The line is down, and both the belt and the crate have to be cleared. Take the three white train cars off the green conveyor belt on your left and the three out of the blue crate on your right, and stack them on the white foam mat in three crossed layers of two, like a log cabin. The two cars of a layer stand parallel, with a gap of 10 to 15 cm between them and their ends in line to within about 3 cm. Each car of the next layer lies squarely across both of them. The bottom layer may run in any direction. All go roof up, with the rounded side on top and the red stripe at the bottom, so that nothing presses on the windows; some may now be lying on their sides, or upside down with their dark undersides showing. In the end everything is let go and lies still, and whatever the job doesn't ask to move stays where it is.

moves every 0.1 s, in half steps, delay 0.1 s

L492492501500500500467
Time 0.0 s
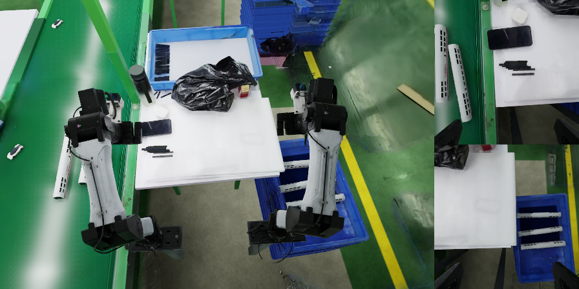C562 R559675360495588547600502507095 L425676352498590545600500504095

L484486501500500500467
L455510504500498500482
L432538507502498500500
L413578512502496498500
L406602519504496499500
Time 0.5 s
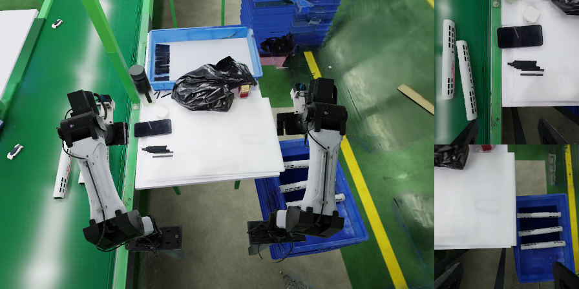C562 R559675360495588547600502507095 L414683351495591541599500511062

L402604528512498502500
L398602538515498505500
L395604543517498507500
L391608544517496507500
L398606542519496507500
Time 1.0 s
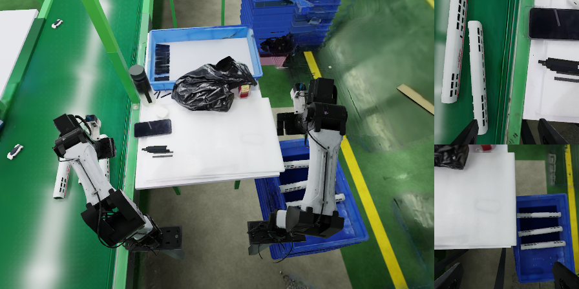C562 R559675360495588547600502507095 L393712352493592539598498521062

L402602540519496507500
L423586538517498507500
L437574536517502509500
L460548530515504509500
L476532524513504506500
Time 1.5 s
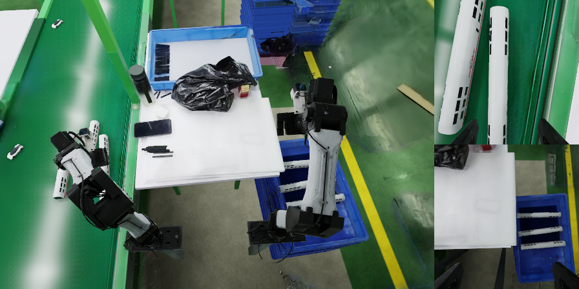C562 R559675360495588547600502507095 L381730355490590542597499525062

L484512520511504504500
L491504515508504501500
L496500510506504499500
L501502506504504499500
L501502506505504497500
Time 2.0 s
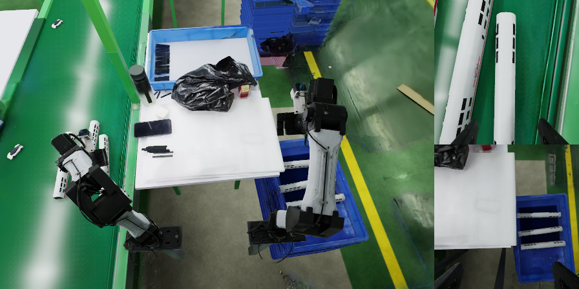C562 R559675360495588547600502507095 L379731357487588545597501524062

L503504505503504496500
L504504503
L504502503
hold
hold
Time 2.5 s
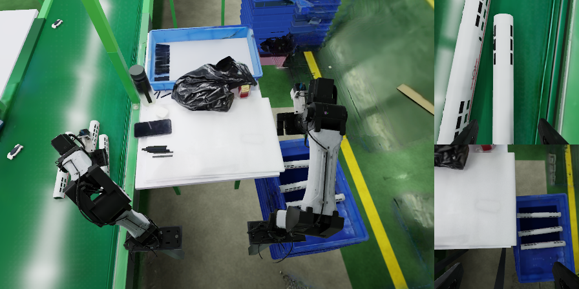C562 R559675360495588547600502507095 L380731357490588547597500523062

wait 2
L498506500
L496512499
L492530499
L490546498
L494564499
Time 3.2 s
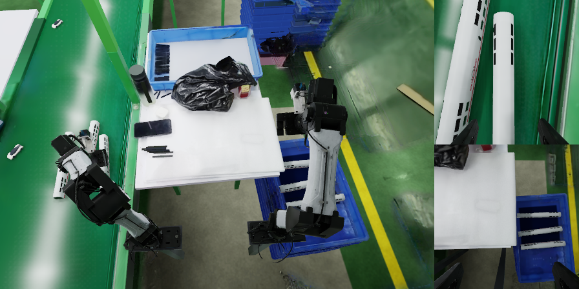C562 R559675360495588547600502507095 L379736357490588546597499523062

L496568501
L495558505
L493546507505500507500
L490528509505500507500
L492518509505500507500
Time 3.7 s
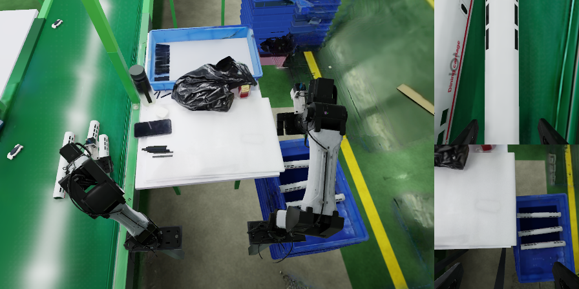C562 R559675360495588547600502507095 L380747356491589545597498523062

L492506509505500505500
L495504503
hold
hold
L502504498
